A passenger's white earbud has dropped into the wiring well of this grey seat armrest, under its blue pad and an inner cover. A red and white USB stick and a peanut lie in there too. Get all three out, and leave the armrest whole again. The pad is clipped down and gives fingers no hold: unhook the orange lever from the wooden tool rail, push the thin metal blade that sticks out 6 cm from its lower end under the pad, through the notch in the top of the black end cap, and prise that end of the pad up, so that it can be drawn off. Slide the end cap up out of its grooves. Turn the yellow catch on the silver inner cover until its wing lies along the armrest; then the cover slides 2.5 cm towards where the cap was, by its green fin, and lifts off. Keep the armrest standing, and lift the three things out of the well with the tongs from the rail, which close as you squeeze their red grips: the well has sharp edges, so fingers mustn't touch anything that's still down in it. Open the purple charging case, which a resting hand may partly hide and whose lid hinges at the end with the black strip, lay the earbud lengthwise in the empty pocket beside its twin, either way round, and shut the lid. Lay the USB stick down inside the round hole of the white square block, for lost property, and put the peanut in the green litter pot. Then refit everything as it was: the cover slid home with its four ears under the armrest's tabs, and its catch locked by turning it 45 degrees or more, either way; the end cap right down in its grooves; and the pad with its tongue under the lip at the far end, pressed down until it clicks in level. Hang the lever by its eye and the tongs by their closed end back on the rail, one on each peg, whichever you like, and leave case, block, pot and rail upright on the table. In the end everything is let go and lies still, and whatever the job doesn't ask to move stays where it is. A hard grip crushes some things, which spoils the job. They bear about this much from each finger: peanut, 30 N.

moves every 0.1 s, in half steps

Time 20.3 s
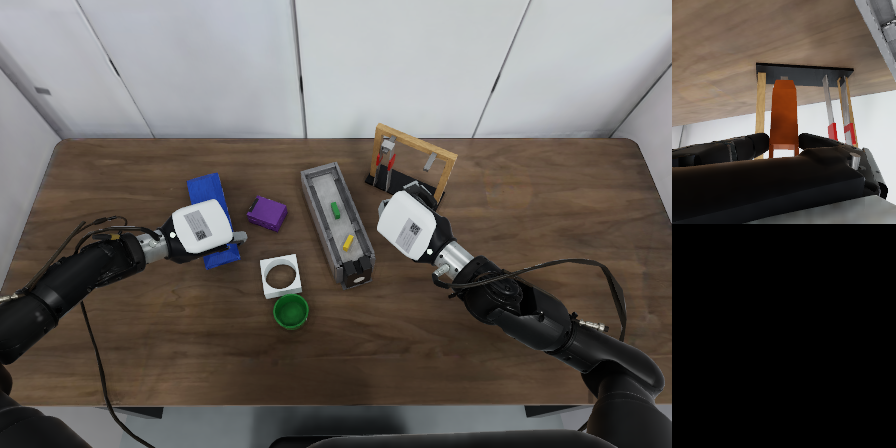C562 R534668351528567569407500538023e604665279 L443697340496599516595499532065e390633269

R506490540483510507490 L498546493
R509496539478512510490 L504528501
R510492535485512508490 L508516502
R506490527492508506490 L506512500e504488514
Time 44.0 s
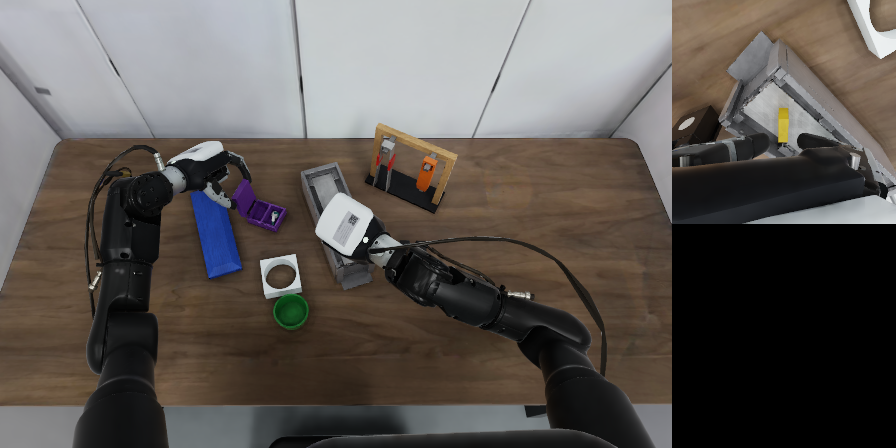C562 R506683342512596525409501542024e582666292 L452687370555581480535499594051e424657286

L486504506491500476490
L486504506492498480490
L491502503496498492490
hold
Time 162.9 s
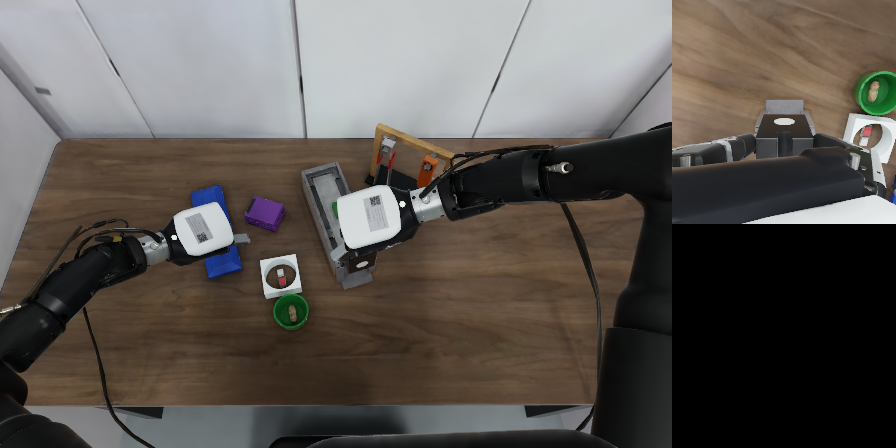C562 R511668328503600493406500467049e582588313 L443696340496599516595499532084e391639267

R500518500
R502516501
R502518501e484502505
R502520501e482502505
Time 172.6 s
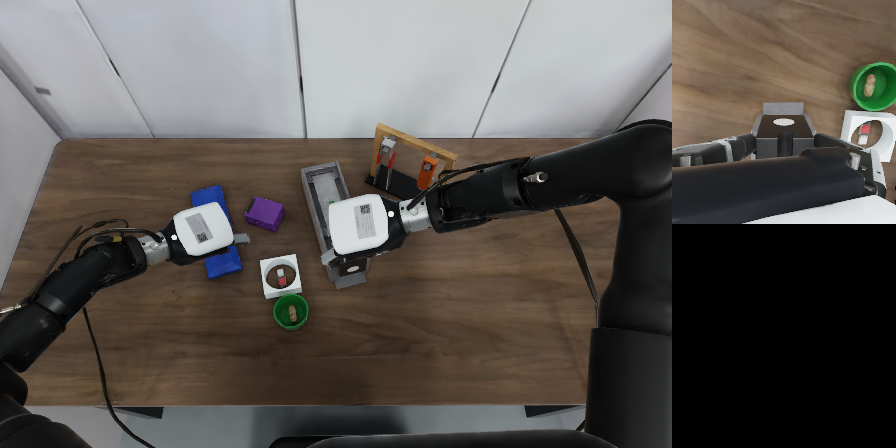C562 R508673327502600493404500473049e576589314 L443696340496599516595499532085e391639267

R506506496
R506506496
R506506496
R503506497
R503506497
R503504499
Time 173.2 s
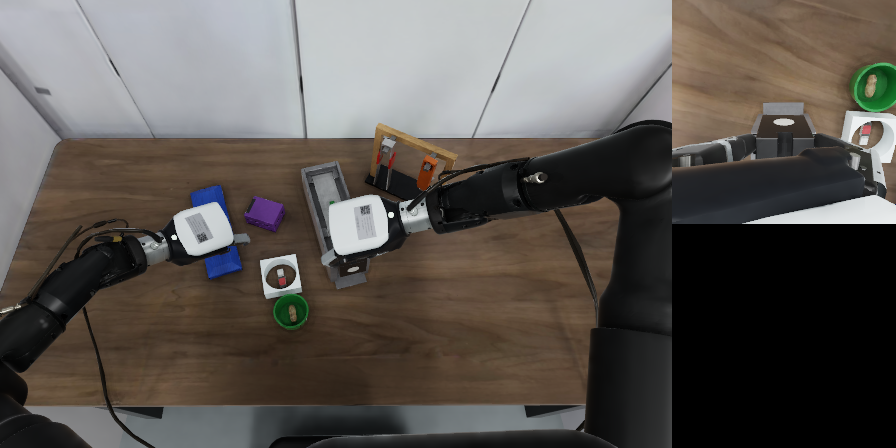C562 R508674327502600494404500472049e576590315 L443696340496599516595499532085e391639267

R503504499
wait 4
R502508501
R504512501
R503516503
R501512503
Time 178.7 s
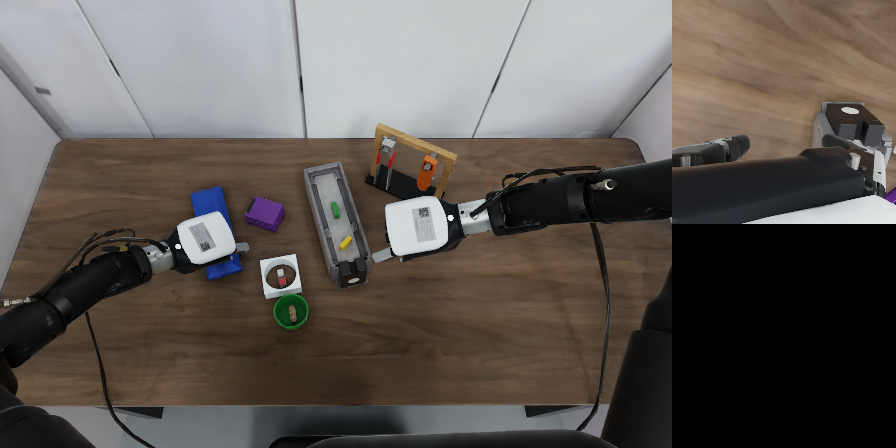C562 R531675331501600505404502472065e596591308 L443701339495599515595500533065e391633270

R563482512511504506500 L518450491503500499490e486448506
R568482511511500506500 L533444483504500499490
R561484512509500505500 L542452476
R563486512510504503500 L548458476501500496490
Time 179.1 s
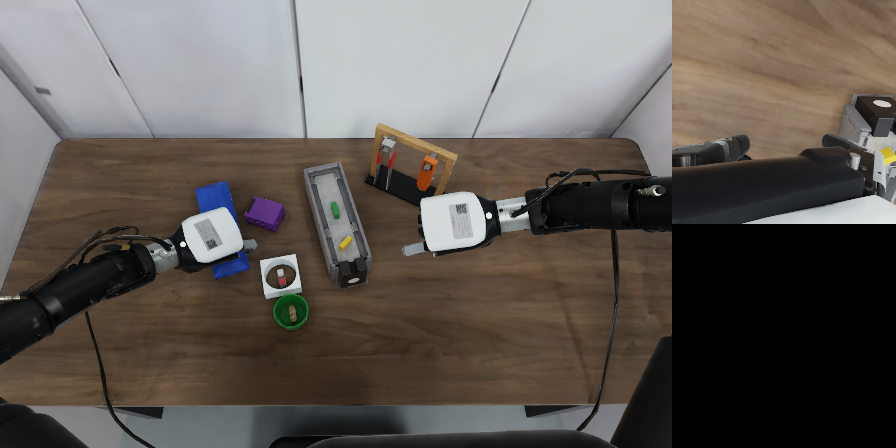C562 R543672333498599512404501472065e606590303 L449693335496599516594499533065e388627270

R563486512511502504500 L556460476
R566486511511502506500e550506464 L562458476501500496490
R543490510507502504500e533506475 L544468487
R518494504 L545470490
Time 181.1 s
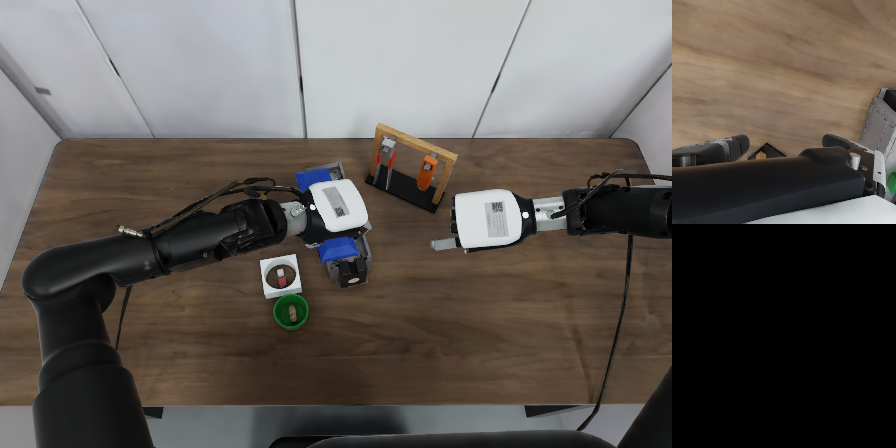C562 R554670335496598518404501473065e613591297 L500674336492600502596507527065e417628299

L518508508497502503490
L515508507
L514506509
L515506507499502502490
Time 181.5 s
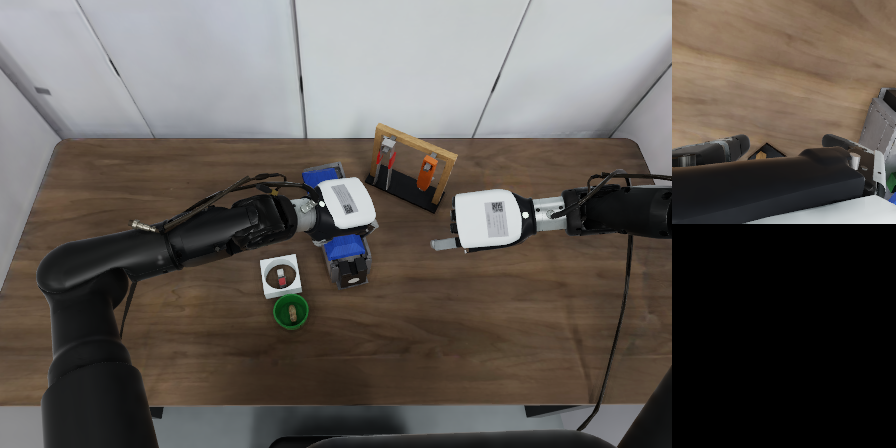C562 R554670335496598518404501473065e613591297 L503676337492600501596508526065e420629300

L515508505499504504490
L510506503
L504502501e506504502
Le503504499
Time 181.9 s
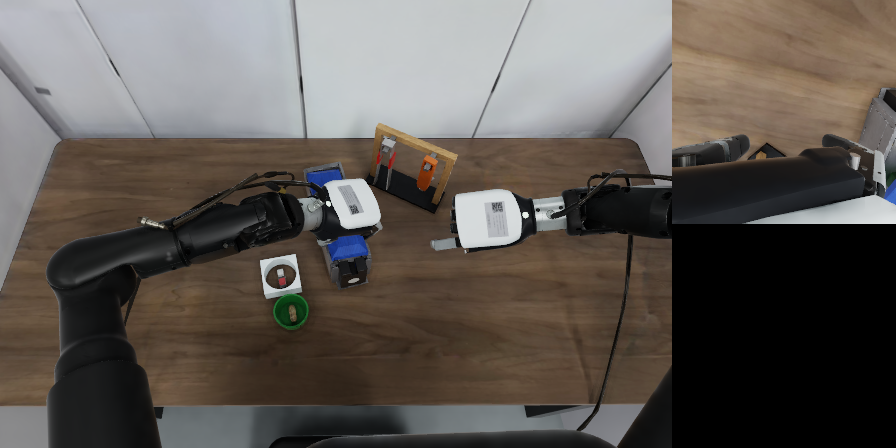C562 R554670335496598518404501473065e613591297 L505677337490599500597510524065e422629301

hold
hold
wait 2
L498516499498498499490
L498530499
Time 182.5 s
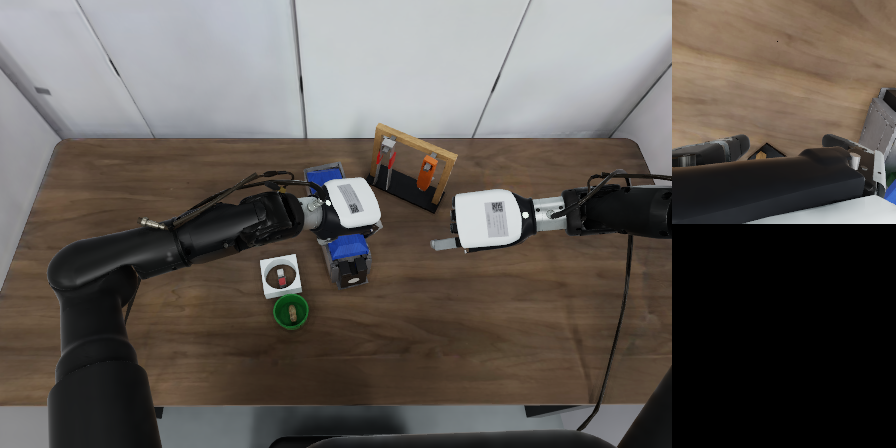C562 R554670335496598518404501473065e613591297 L505677338490600501596509525065e422630301

L510524503
L520514504
L516508503502498492490
L506510500504498487490
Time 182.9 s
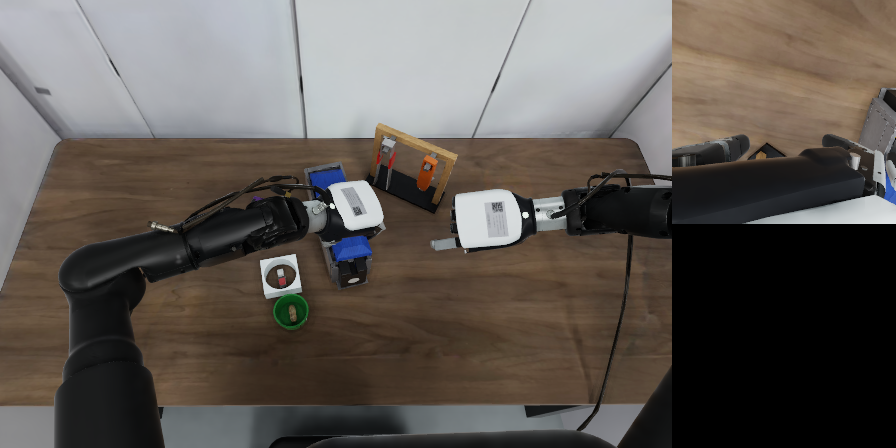C562 R554670335496598518404501473065e613591297 L506681339492600501596507526065e423633301

L498514499503498484490
L497514497503498484490
L496508507501498490490
L495504515
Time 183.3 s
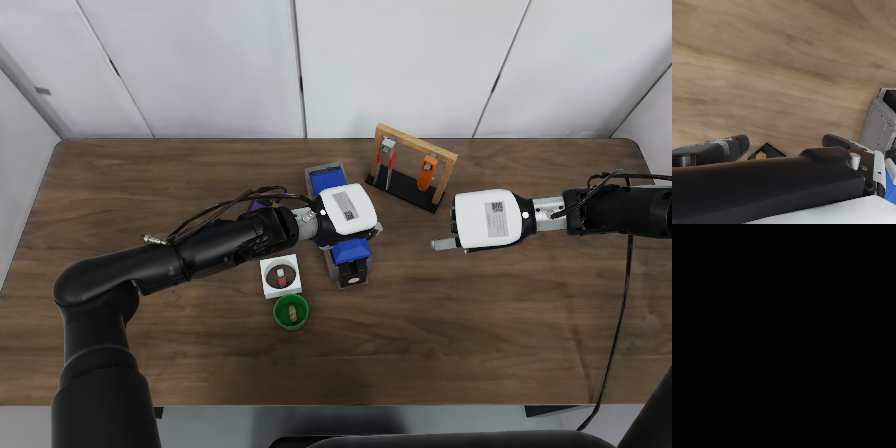C562 R554670335496598518404501473065e613591297 L506683339500600503596499526065e421637298

L493502521502500501490
L495500522
L495500515
L498504508502498501490
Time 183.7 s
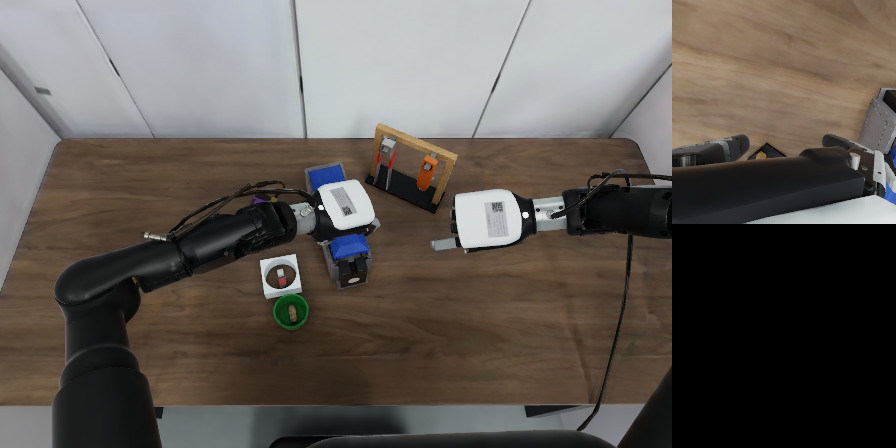C562 R554670335496598518404501473065e613591297 L505684341500600503597499526065e421637298

L499510502506498500490
L497514501508498501490
L499508502
L499504502
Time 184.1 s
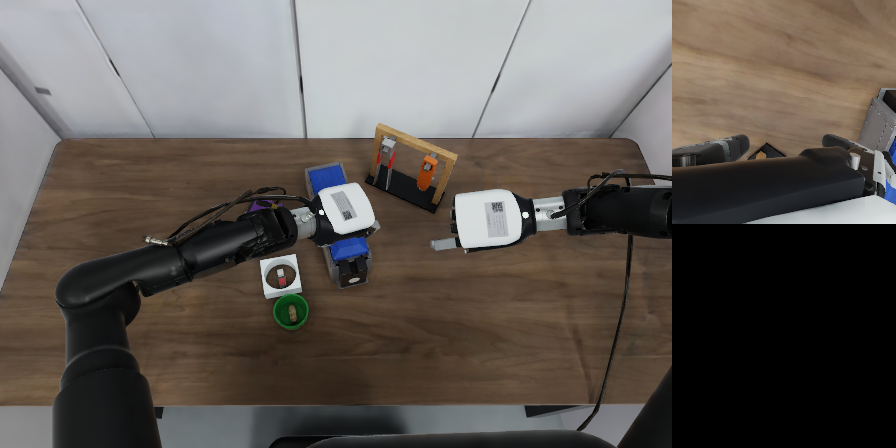C562 R554670335496598518404501473065e613591297 L505685341499600507597499526065e421638298

hold
hold
hold
hold
hold
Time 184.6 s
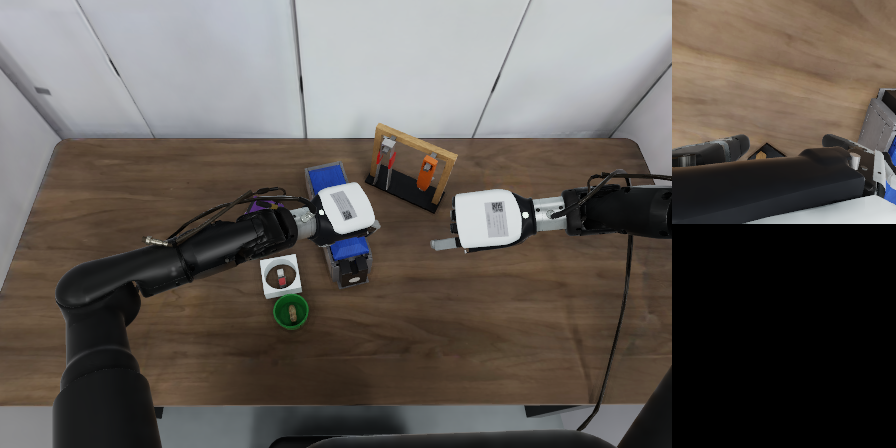C562 R554670335496598518404501473065e613591297 L505685342500600507596498526065e421638297

hold
L497500503
L492502506
L492502504499500502526
L496502501499500502526
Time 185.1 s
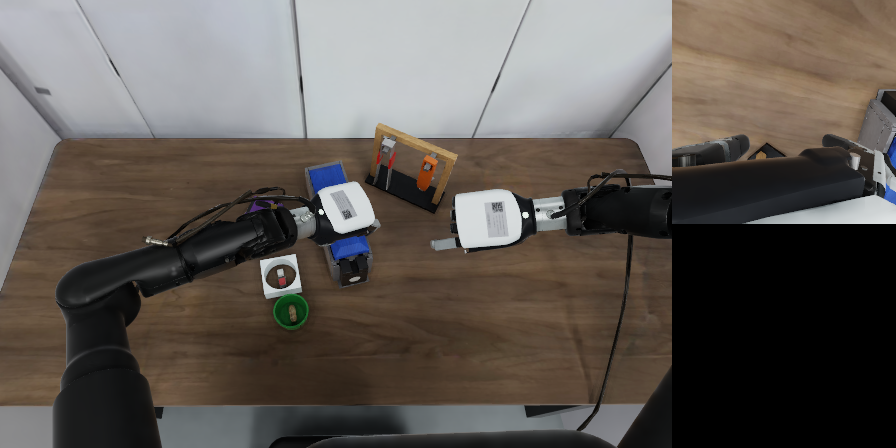C562 R554670335496598518404501473065e613591297 L505685342500600508596498527071e421638297

L496502501499500502516
L497502497497502501506
L499500496
L499500496
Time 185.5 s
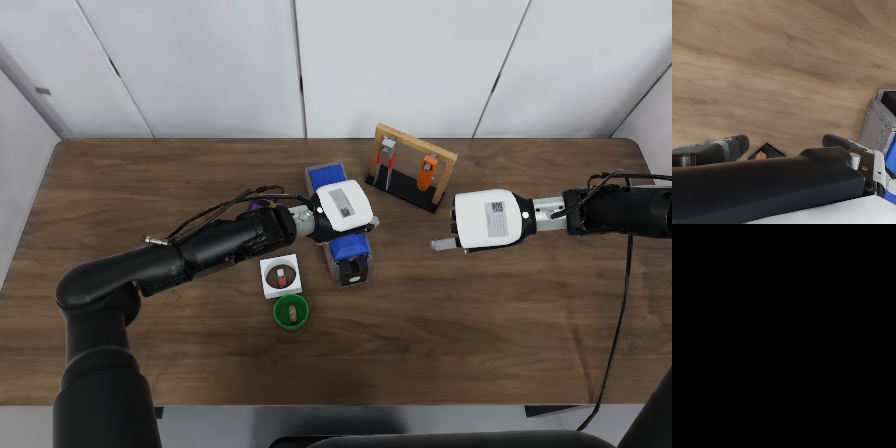C562 R554670335496598518404501473065e613591297 L505685343500600508596498527078e421638298

L500500494
L501480496
L500460500
L513466494498502499460
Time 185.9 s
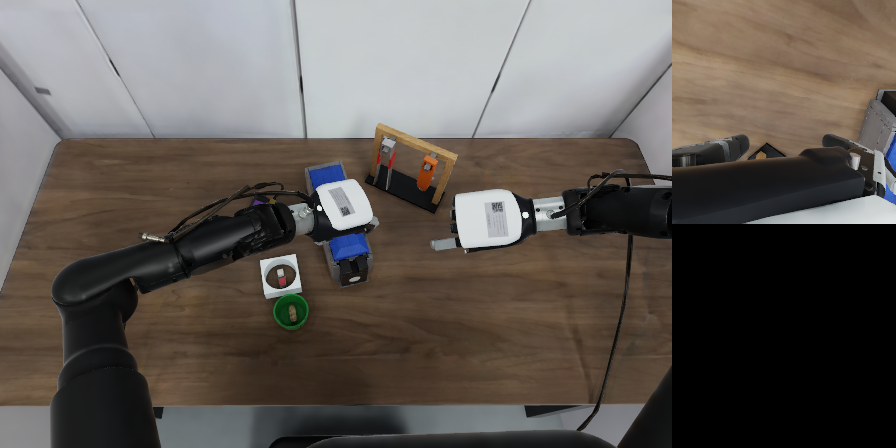C562 R554670335496598518404501473065e613591297 L504682342499600506596500527071e421636298

L525478489495502496460
L514502488494502498460
L501518492498502499476
L492524493500500500492
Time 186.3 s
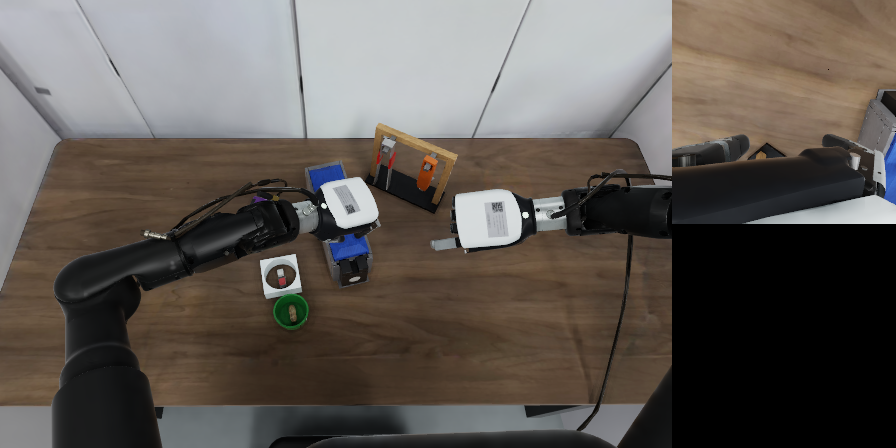C562 R554670335496598518404501473065e613591297 L506681341500600504597498526017e421636299

L490528492
L488528492
L486532491
L486532491
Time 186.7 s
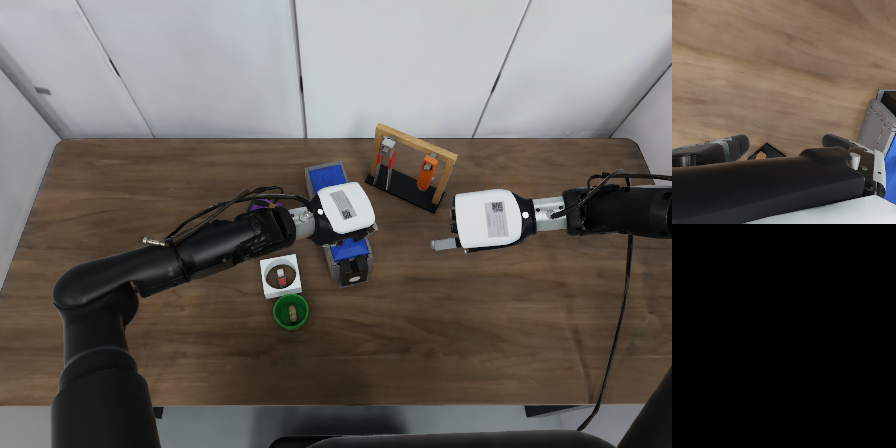C562 R554670335496598518404501473065e613591297 L506683340502600506597496526017e420638297

L488526492
L490522492
L490522492496500505500
L490488492496500505500
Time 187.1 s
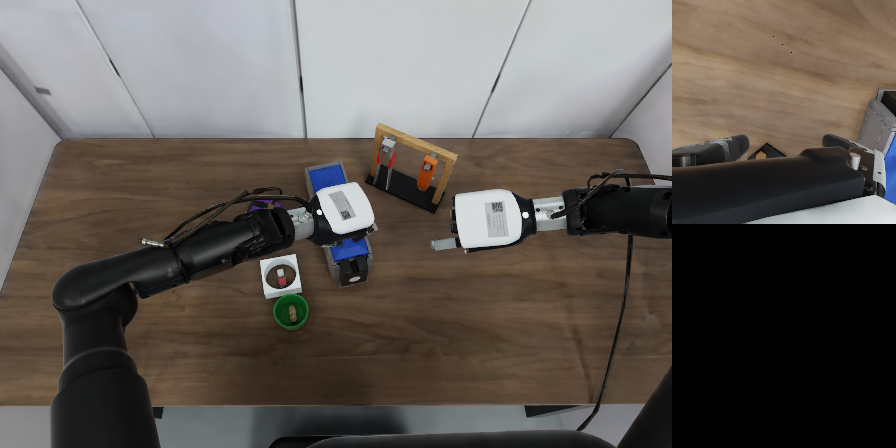C562 R554670335496598518404501473065e613591297 L505683340502600505597496526017e420637297

L491454495496500505500
L472444514501496503500
L457444535508494501500
L458462533506494500500
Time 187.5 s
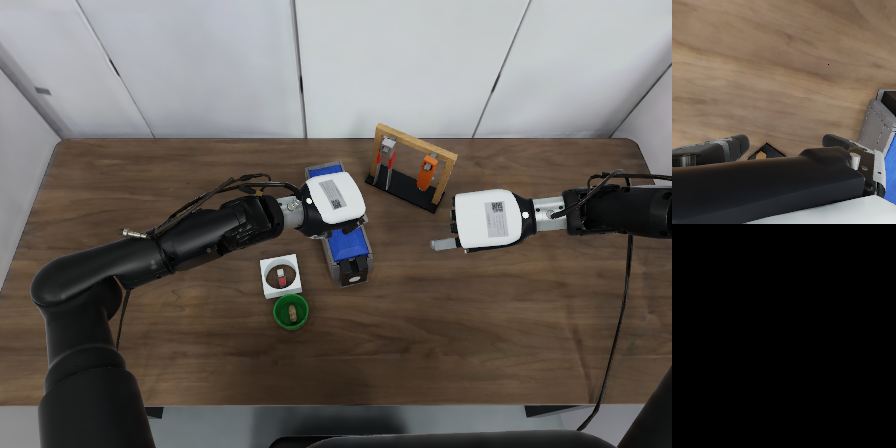C562 R554670335496598518404501473065e613591297 L500676342499600505596499528017e416632297

L452488533506494502496
L442504536506492502500
L435512540505490504500
L430520542507490504500
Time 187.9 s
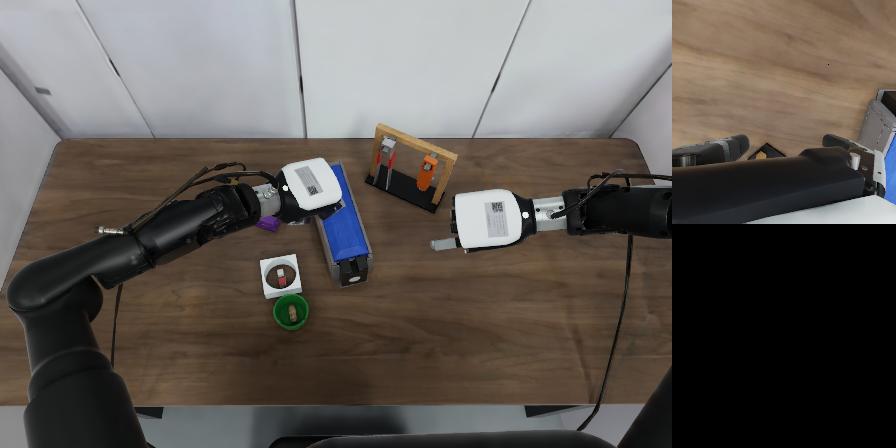C562 R554670335496598518404501473065e613591297 L489676349498600509595499532015e412630295

L434524542506490502500
L435528538506490502500
L435534538505490504500
L441534531503492503500
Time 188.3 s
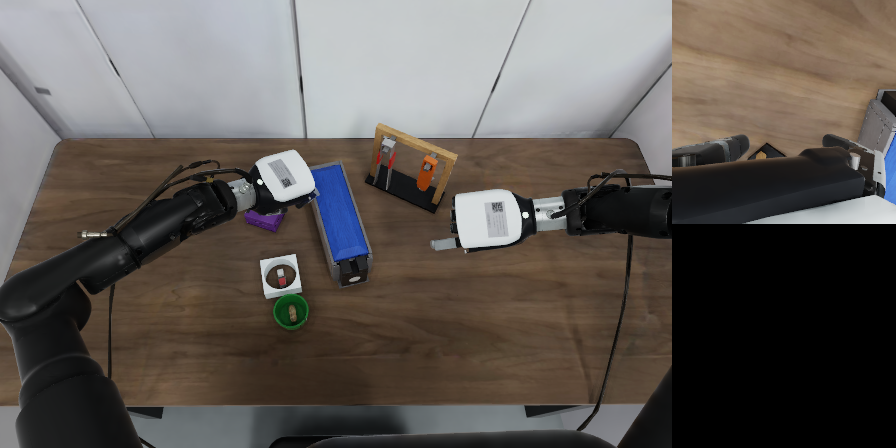C562 R554670335496598518404501473066e613591297 L478681357496599514593499538015e408631292

L451532528503492503500
L462526521
L475528513500498500495
L482530509500498500495
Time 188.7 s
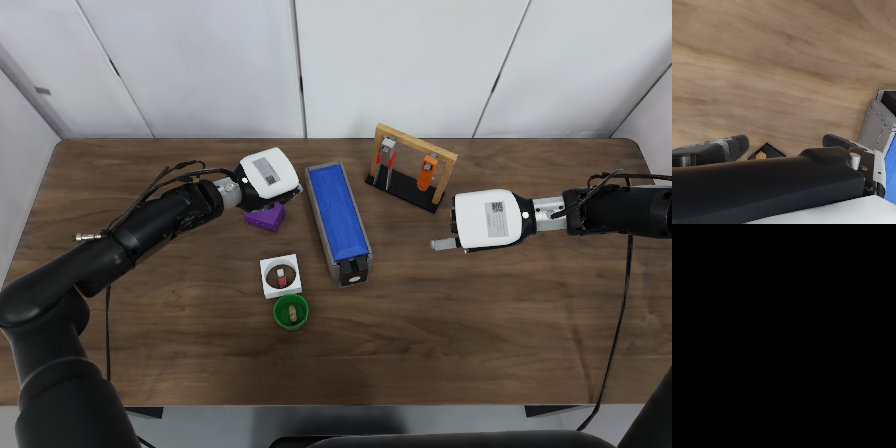C562 R554670335496598518404501473066e613591297 L471685362495599515591499541008e408632291

L487530506
L493526502
L496520501500500500500
L497518501
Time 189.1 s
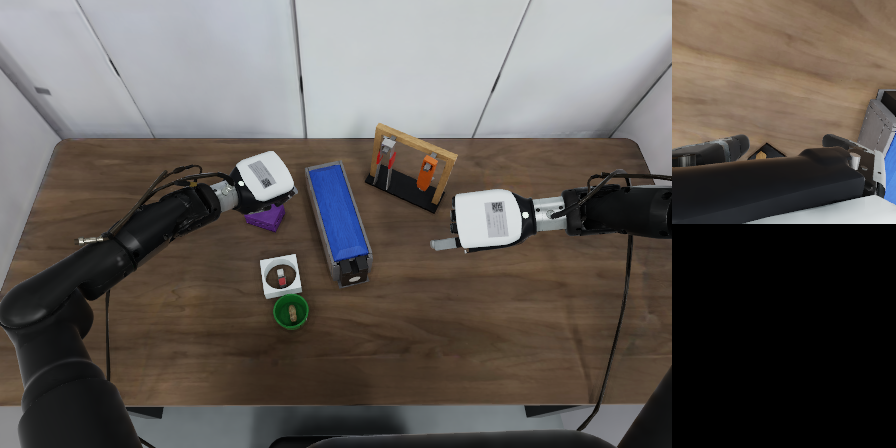C562 R554670335496598518404501473066e613591297 L469689363494599516591499542006e408634291

L497518503
L497518503502500501500e503496505
L497514501e503492505
L498510499
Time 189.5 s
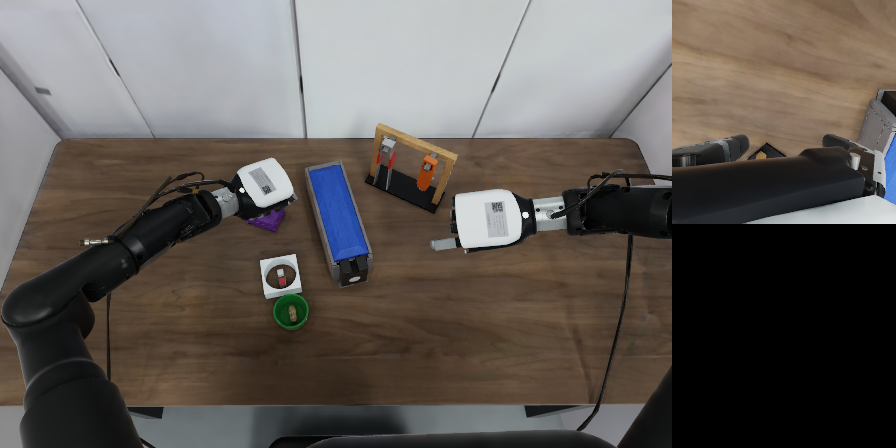C562 R554670335496598518404501473066e613591297 L468693362493599515591500541006e409634291

L499498504
L501496504
L501496503
L501496503
L501496503
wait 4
L500512500
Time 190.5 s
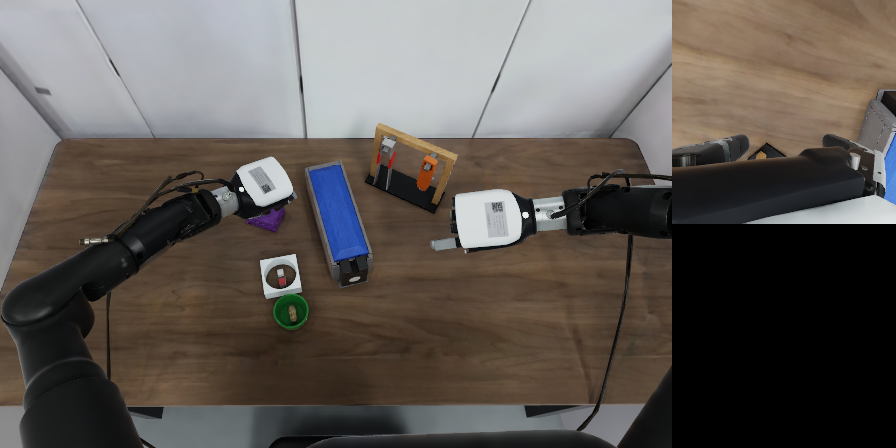C562 R554670335496598518404501473066e613591297 L468693363494598516591499542006e409634291

L497524501
L498526499
L504526495
L506522494
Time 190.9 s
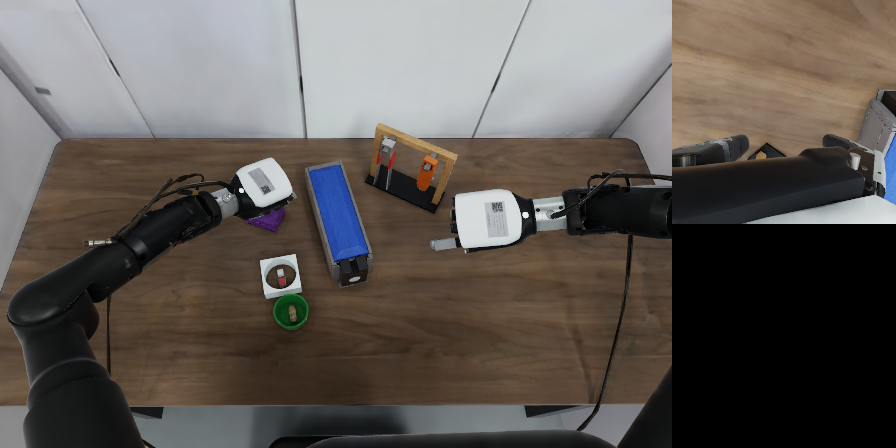C562 R554670335496598518404501473066e613591297 L468695364494598517591498542006e410635291

L506520496
L504516495
L502512494
L499510496e501494504
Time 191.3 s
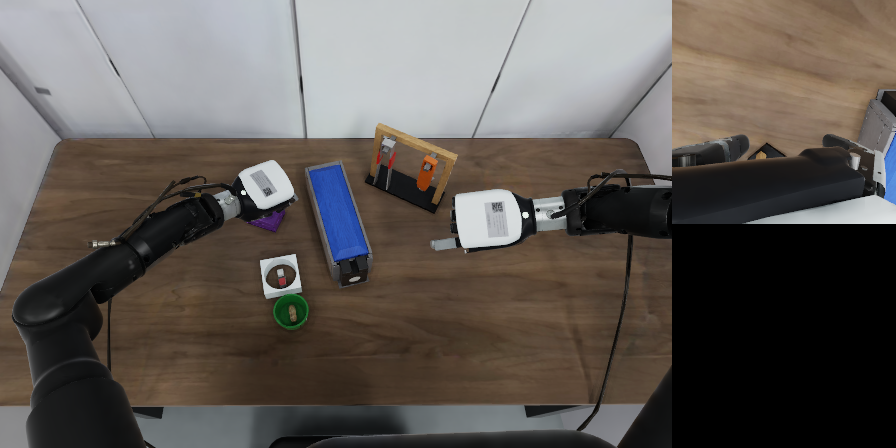C562 R554670335496598518404501473066e613591297 L468696364495598517591498542006e410636291

L499508496e501492504
L499482496
L501452498
L499436470500502500513
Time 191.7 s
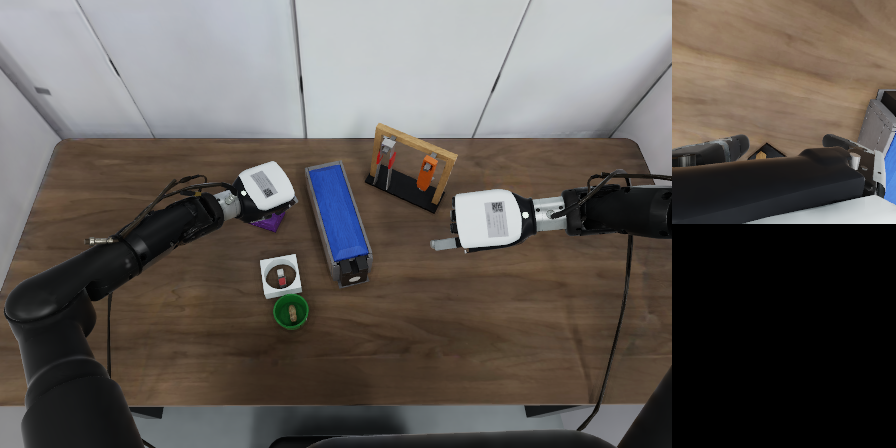C562 R554670335496598518404501473066e613591297 L468694361493599515591500542006e408633291

L498424449503504499513
L495444431503506499519
L490466427502506501517
L491476425500506500510
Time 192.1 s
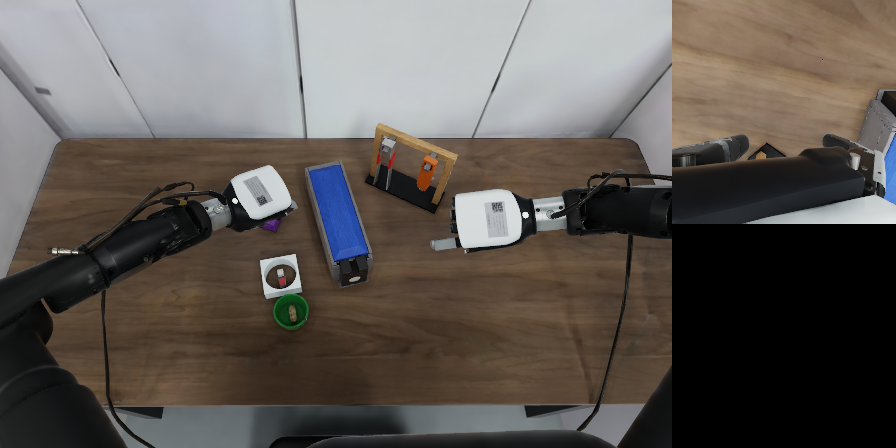C562 R554670335496598518404501473066e613591297 L469683349495598517593499538021e400627285

L491490449497504501505
L491488449497504501517
L493482439500506500517
L495478425500508500509
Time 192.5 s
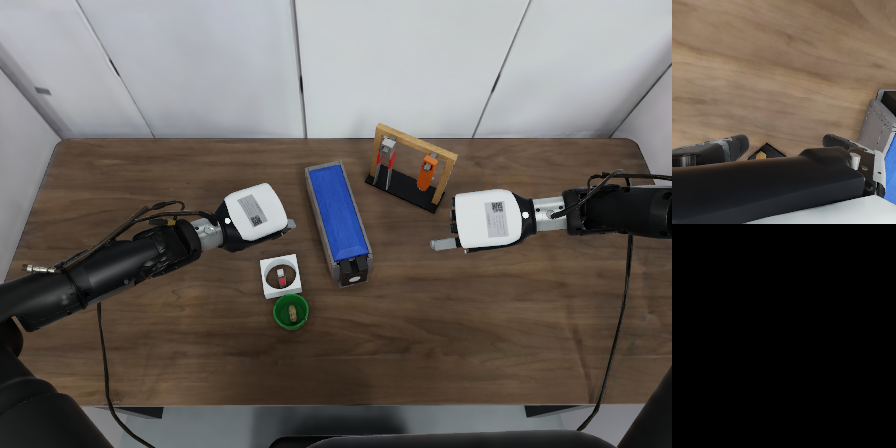C562 R554670335496598518404501473066e613591297 L468680338495598517594499534035e394624280

L493488451
L495488452498504499523
L494482441498504499523
L495480431500506500513
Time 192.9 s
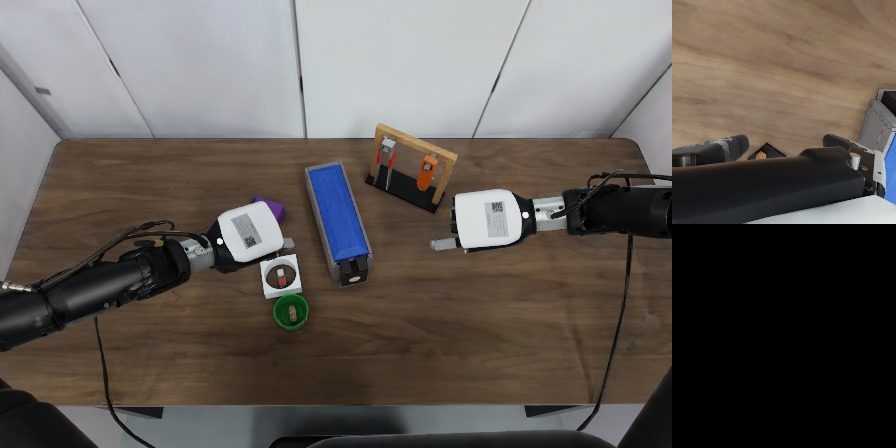C562 R554670335496598518404501473066e613591297 L468676327496599517595499530053e390621275

L495486452500504500505
L494490460498502499517
L495488463497502501517
L497488463500502500510e487498477
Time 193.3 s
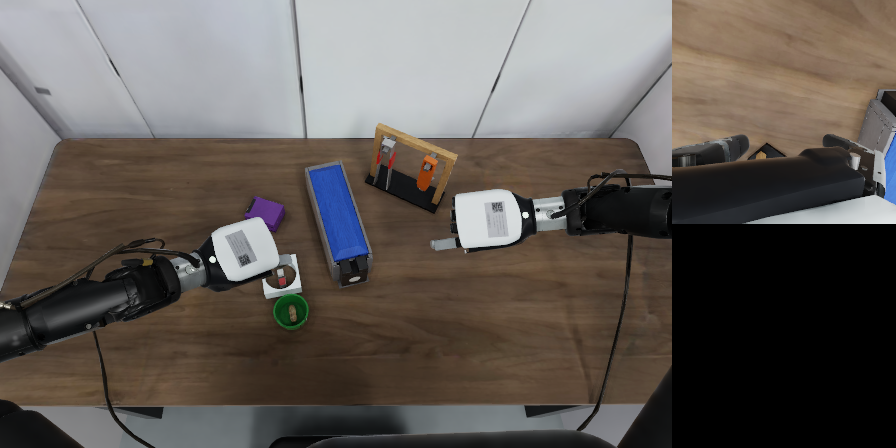C562 R554670335496598518404501473066e613591297 L467674320496598517596500528067e387619270

L497490470500502500505e490502480
L497494476
L498496480
L500496481
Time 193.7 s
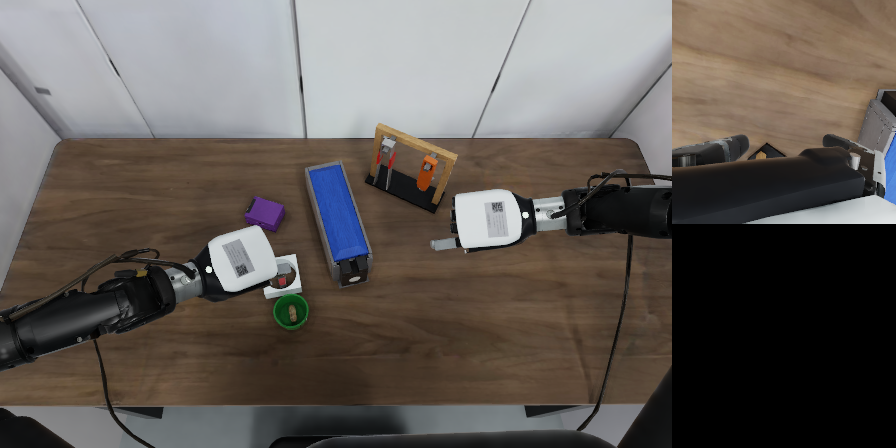C562 R554670335496598518404501473066e613591297 L467672316496598517596500527067e385619268

L499496483498502499500
L497496482
L497496484
L500498487
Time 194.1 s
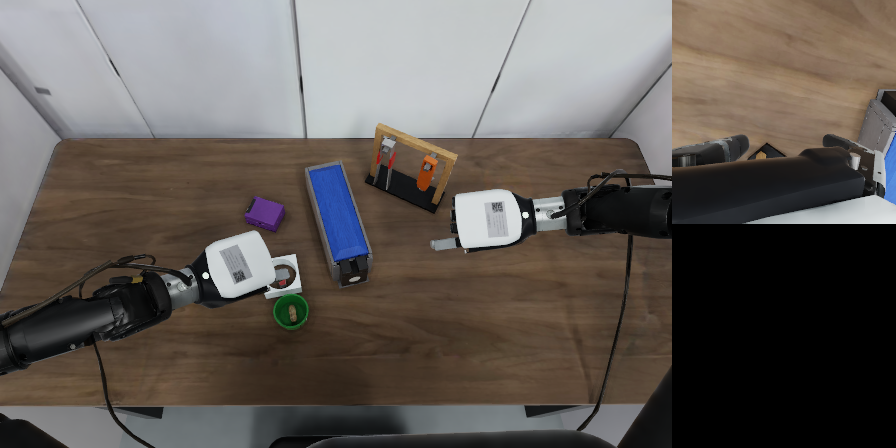C562 R554670335496598518404501473066e613591297 L466672313495598517596500526067e385618266

L500498494
L501500496
hold
hold
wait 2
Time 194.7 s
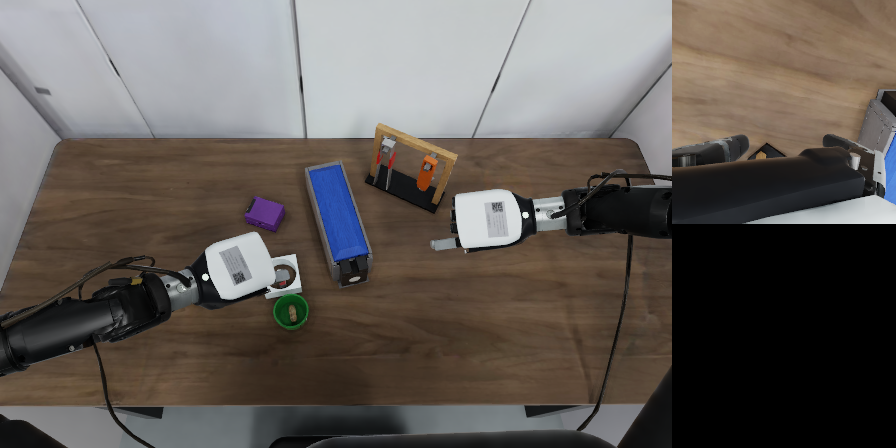C562 R554670335496598518404501473066e613591297 L466671313496598517596500526068e384618266

hold
hold
hold
hold
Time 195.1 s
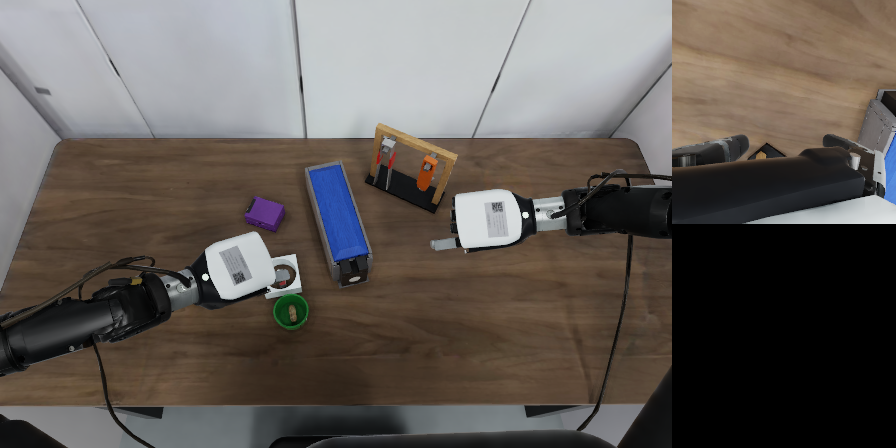C562 R554670335496598518404501473066e613591297 L466671313496598517596500526068e384618266

hold
hold
hold
hold
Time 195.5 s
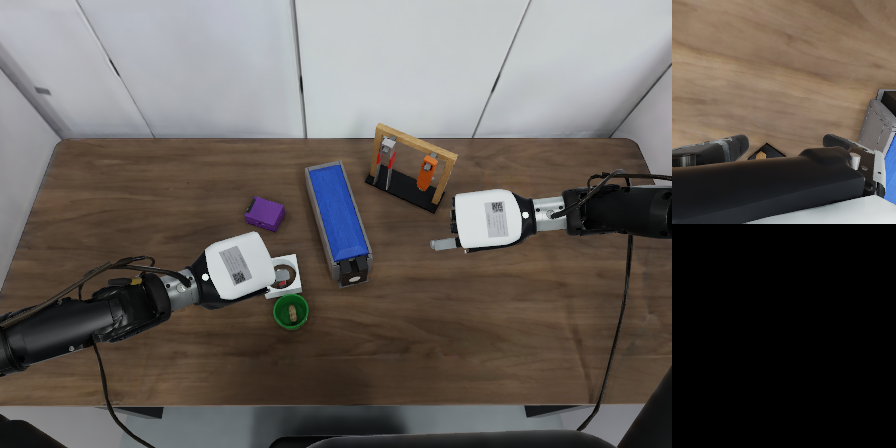C562 R554670335496598518404501473066e613591297 L466671313496599517596500526068e384618266

hold
hold
hold
hold
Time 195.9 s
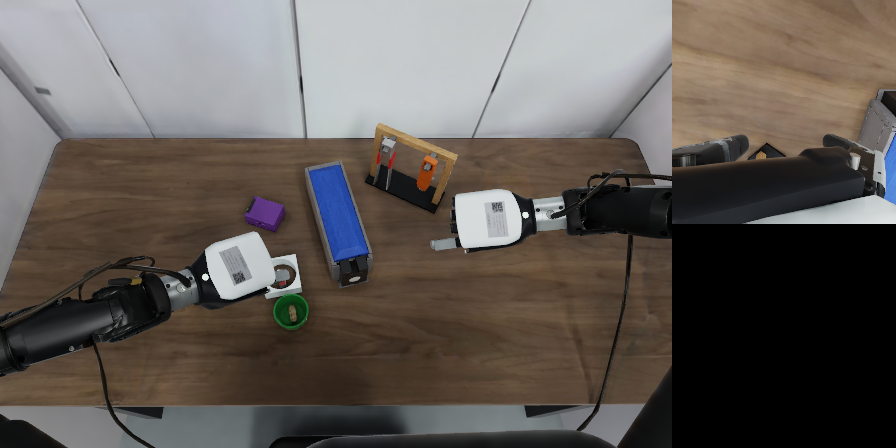C562 R554670335496598518404501473066e613591297 L466671313496599517596500526068e384618266

done
